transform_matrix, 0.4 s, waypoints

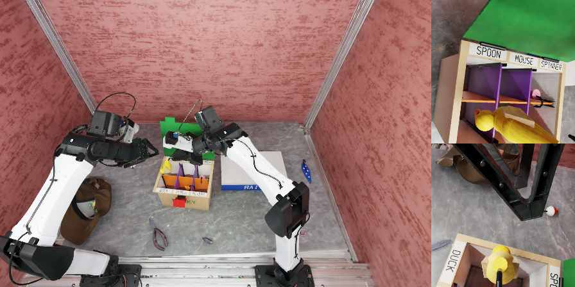R 309 76 297, -1 82 -57, 98 13 17, 3. L 316 169 295, 43 -48 -77, 1 -85 53, 59. Camera -117 -56 892, 63 0 -77, 0 -100 1
right matrix: -0.208 0.978 -0.009 0.309 0.552 0.125 0.824 0.076 0.807 0.166 -0.566 0.297; gripper: 0.003
left matrix: 0.905 0.013 0.426 0.316 0.238 -0.846 -0.478 0.169 0.354 0.534 -0.768 0.295; gripper: 0.059

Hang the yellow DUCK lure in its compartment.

right matrix: -0.066 0.994 -0.093 0.296 0.533 0.113 0.838 0.072 0.844 0.006 -0.537 0.305; gripper: 0.000
left matrix: 0.476 -0.428 0.768 0.290 -0.288 -0.901 -0.324 0.178 0.831 -0.068 -0.552 0.297; gripper: 0.060
